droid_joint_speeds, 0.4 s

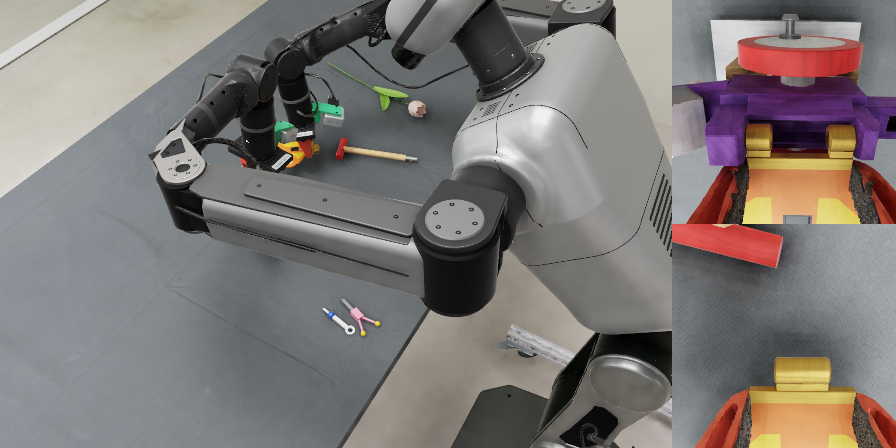R joints 24 155 -98 -11 -91 -152, 482 -202 51, -13 -11 -98, -53 85 -3, 43. L joints -34 173 -87 9 88 8, 438 21 145, 2 0 -100, -100 7 -2, 42. Camera -115 694 983, 34 -58 -74, -86 -50 0

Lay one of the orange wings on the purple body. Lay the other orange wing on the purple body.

[0.00, 0.00, 0.00, 0.00, 0.00, 0.00, 1.00, 0.01, 0.01, -0.02, 0.01, 0.00, 0.00, 1.00]
